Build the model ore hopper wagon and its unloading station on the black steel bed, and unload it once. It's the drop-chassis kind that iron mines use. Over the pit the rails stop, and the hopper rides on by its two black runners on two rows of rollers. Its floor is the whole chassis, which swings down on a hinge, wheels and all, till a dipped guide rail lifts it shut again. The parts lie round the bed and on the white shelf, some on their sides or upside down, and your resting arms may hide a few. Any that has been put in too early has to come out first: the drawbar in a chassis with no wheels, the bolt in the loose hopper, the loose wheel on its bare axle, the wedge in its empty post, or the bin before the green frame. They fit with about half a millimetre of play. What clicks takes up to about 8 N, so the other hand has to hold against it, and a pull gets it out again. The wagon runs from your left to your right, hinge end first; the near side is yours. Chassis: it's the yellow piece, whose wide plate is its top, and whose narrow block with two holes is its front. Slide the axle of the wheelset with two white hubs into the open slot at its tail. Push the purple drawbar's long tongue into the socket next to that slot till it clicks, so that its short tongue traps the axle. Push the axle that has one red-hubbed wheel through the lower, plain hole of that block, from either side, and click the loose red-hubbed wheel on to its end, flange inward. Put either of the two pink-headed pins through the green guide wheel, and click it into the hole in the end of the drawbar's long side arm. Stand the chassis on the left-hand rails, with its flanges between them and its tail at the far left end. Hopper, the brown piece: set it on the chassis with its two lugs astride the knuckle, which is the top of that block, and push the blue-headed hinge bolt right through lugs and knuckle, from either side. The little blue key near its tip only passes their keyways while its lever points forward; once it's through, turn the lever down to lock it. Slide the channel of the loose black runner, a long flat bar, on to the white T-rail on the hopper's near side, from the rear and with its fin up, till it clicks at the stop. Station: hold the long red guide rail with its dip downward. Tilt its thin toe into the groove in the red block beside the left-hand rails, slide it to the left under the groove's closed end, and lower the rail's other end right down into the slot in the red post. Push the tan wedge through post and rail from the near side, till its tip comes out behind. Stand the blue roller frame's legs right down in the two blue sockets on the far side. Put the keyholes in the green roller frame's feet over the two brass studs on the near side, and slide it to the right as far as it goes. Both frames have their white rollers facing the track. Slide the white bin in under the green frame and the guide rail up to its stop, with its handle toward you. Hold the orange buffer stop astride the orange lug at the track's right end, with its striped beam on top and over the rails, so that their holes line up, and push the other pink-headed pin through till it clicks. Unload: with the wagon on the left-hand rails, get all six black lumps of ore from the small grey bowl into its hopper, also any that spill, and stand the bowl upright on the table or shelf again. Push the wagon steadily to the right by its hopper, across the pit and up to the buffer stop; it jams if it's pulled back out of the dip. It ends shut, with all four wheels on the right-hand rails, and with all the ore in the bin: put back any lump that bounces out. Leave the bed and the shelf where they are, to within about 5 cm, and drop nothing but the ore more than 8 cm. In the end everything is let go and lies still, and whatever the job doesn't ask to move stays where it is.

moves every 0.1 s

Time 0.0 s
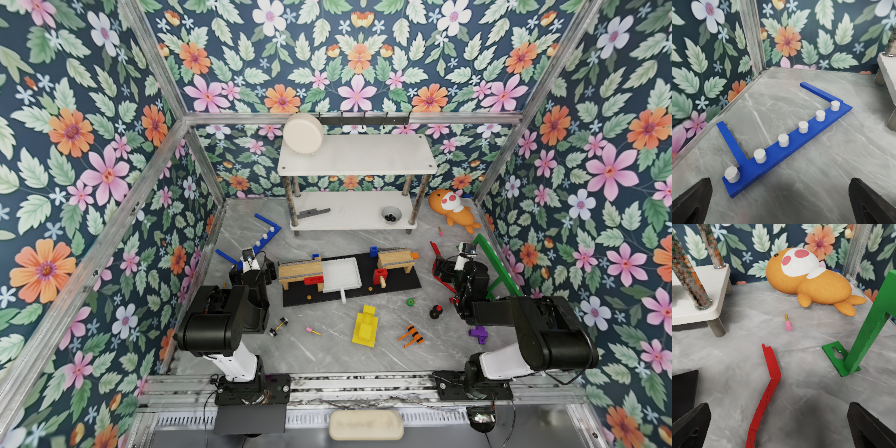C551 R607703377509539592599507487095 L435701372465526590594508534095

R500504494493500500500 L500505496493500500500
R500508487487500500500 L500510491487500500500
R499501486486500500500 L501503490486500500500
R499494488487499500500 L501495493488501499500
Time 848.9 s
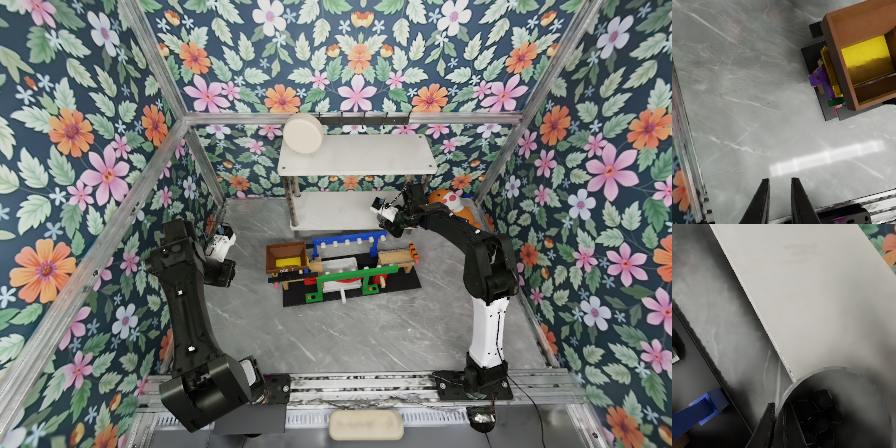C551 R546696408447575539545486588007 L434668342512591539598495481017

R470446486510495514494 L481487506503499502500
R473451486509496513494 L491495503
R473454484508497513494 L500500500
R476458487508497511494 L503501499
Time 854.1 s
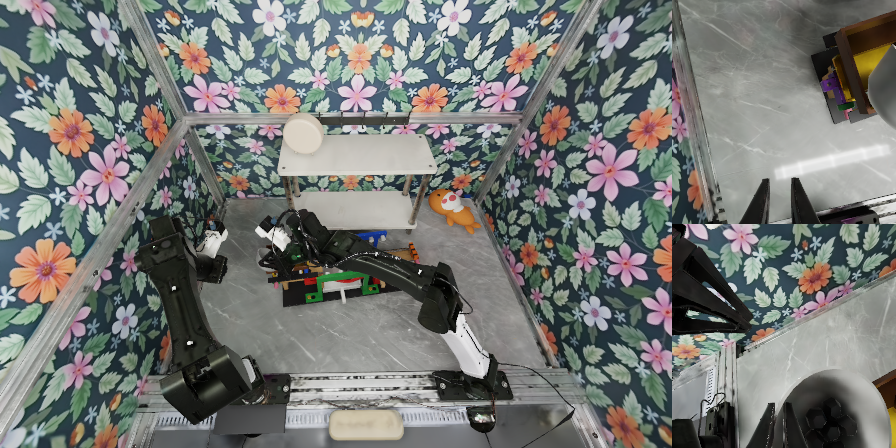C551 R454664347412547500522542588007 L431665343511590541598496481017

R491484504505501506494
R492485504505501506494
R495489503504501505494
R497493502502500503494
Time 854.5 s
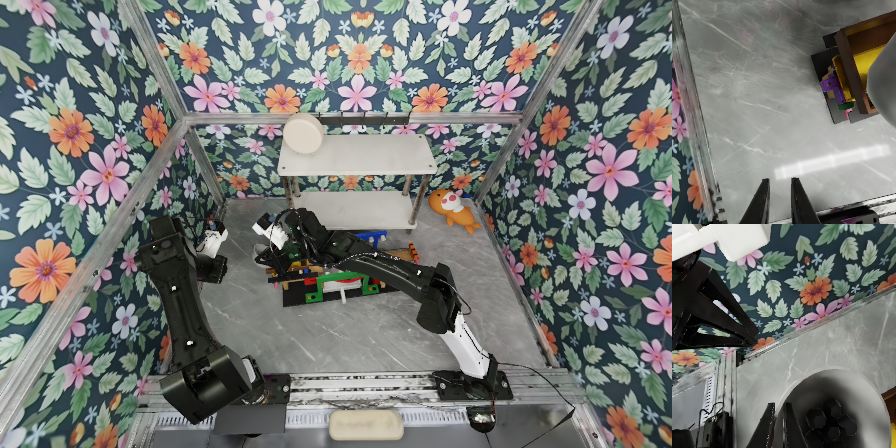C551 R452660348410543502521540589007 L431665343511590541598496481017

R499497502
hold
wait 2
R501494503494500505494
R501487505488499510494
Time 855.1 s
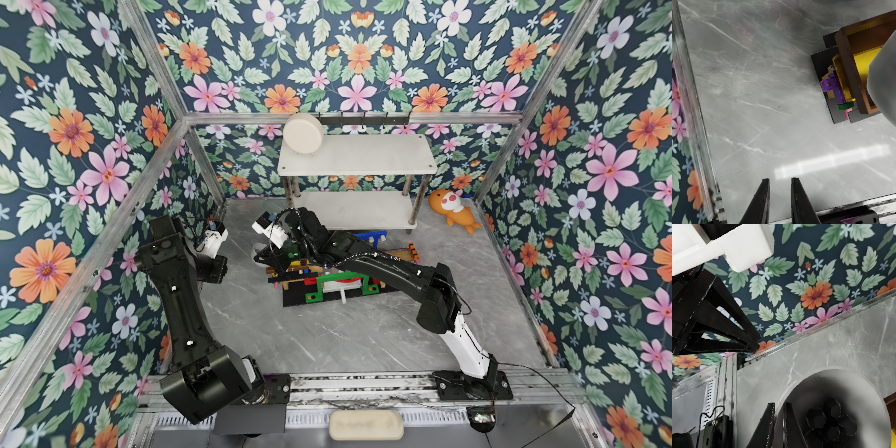C551 R452658348408540502520541589007 L431665343511591541598496481017

R502481504483498515494
R504480504480496516494
R507481506480498515494
R508475506482499516494
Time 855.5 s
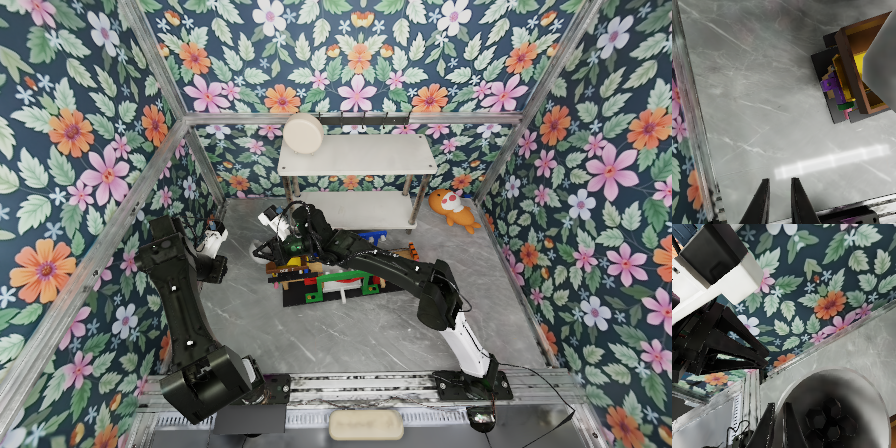C551 R451656351404528496513558580007 L431665343511591541598496481017

R509477505483499515494
R511477503483499515494
R514475502484499514494
R516475502484499514494
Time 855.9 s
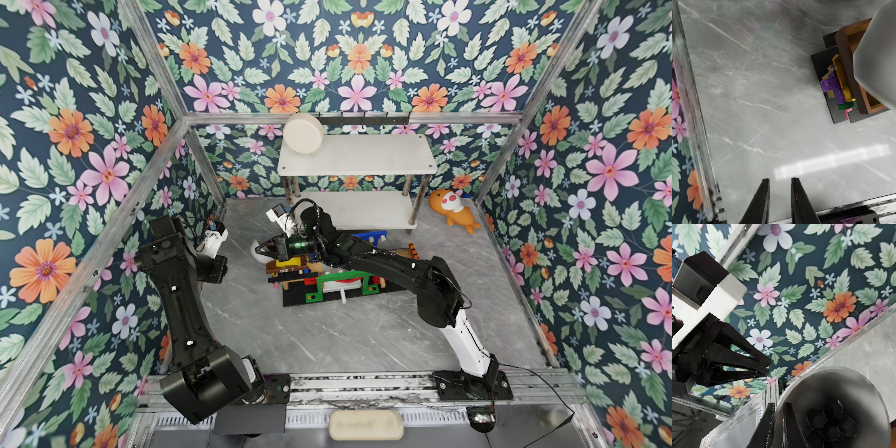C551 R452658354402517493508573568007 L431665343511591541598496481017

R518472502484499514494
R519468502484499514494
R519464501484499515494
R519462501485499515494
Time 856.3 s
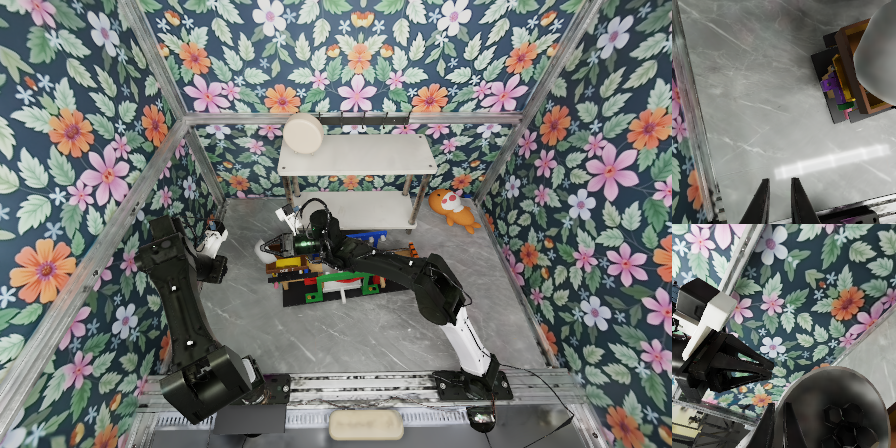C551 R455658356401507492502585553007 L431665343511591541598496481017

R520463500485498515494
R521465501485498514494
R521467502485498514494
R520469504485498514494
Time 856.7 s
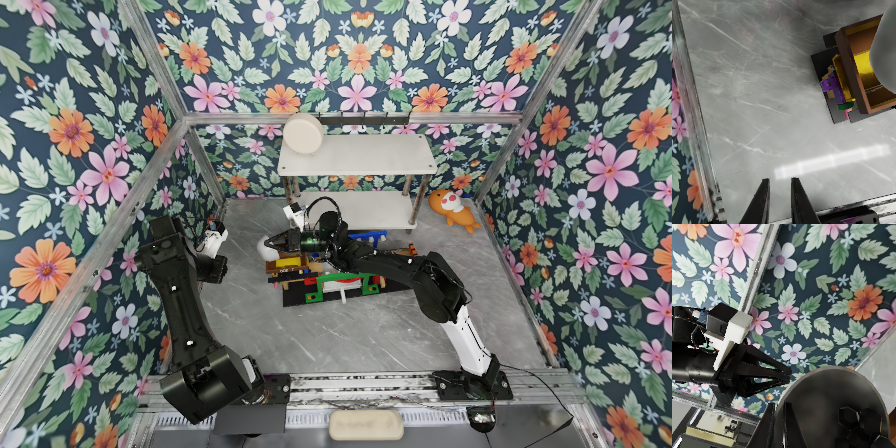C551 R458655359400495492492592539007 L431665343511591541598496481017

R520472504484498514494
R519477504484497513494
R519487504483497511494
R517493506482497510494
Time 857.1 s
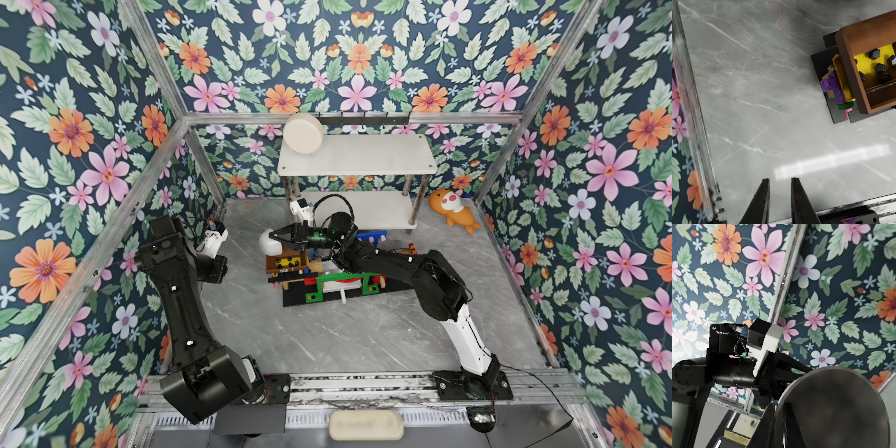C551 R462648360402480491479594525007 L431665343511591541598496481017

R515501508481496509494
R513507510480496508494
R509517511482497504494
R506523510485498500494
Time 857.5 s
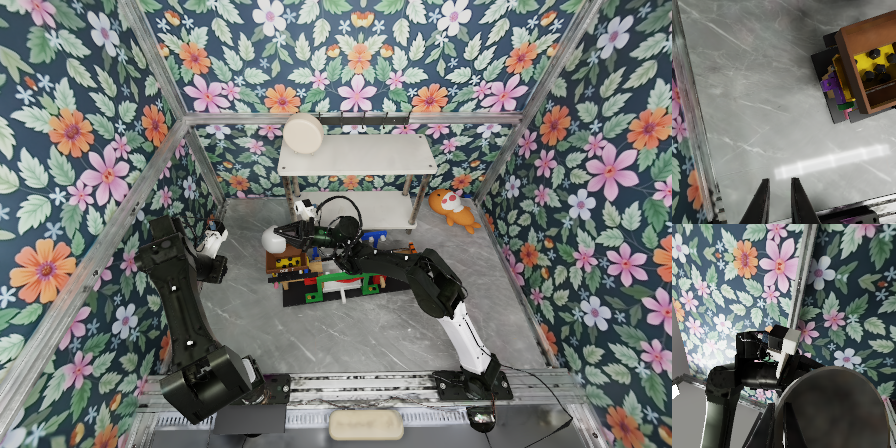C551 R465647362405470491469595511007 L431665343511591541598496481017

R504524508488500497494
R503522508491500496494
R502522508492501496494
R502523509492501495494
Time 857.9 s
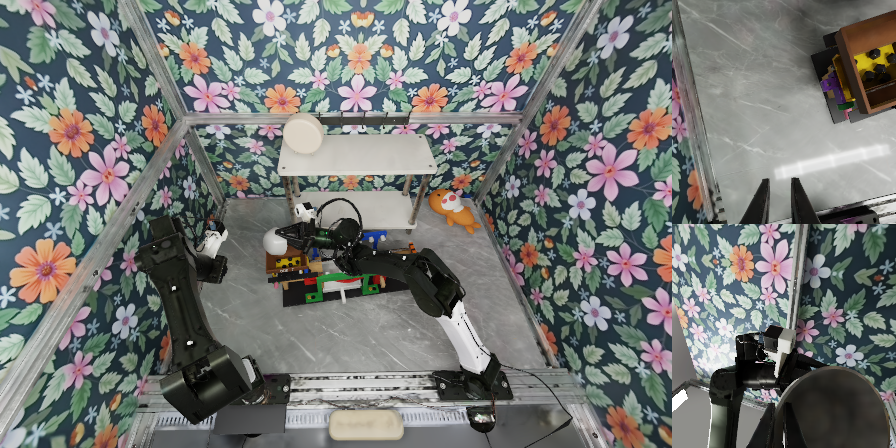C551 R465649363405470491470595505007 L431665343511591541598496481017

R502525510492501495494
R501525510492502495494
R501523509493502495494
R501521507494502495494
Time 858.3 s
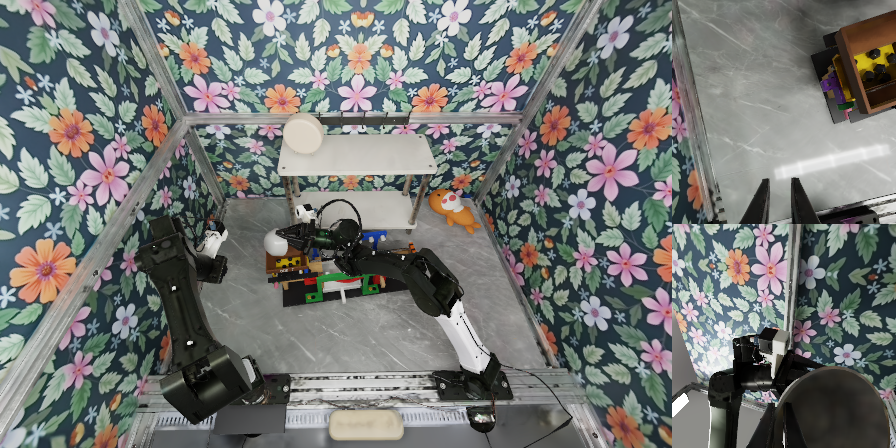C551 R465651363405471492470596503007 L431665343511591541598496481017

R502518507495502496494
R502518507495502496494
R502518507495502496494
R502518507495502496494
R501515506496502496494
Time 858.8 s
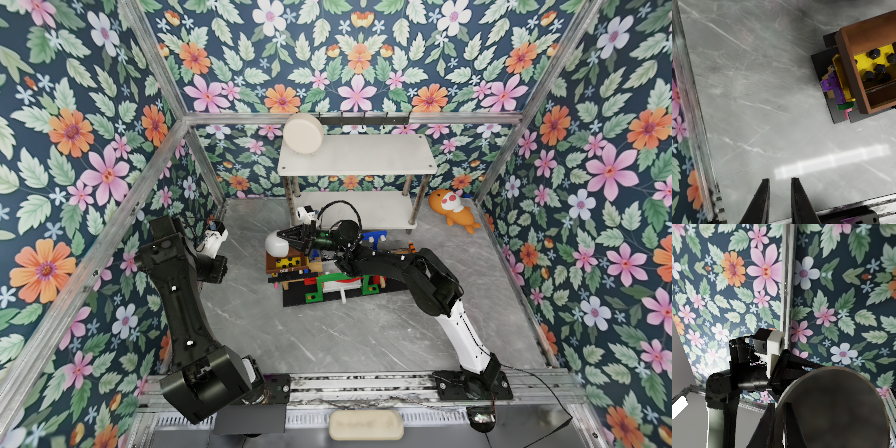C551 R466653364404472492472596501007 L431665343511591541598496481017

R501510505497501497494
R500506503498501498494
R499504502
R499503501
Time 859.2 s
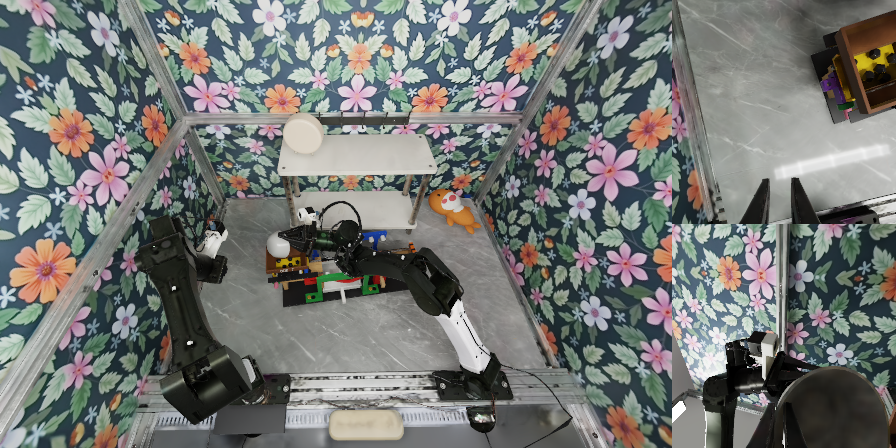C551 R466655365404474494474597499007 L431665343511591541598496481017

hold
hold
hold
hold
